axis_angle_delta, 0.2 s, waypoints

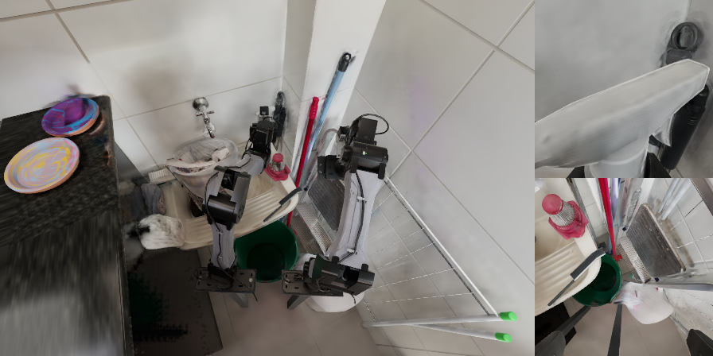R 270 -195 320, 47 0 -89, -1 -100 0, 92. L 567 41 213, 97 4 -24, 3 -100 -4, 37. Camera -150 3 939, 53 1 -85, 3 -100 0

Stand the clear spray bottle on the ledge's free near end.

right position: 0.0 0.0 0.0
left position: -0.3 0.2 4.0; rotation: -0.29 -0.95 0.07 4.4; gripper: 2.6
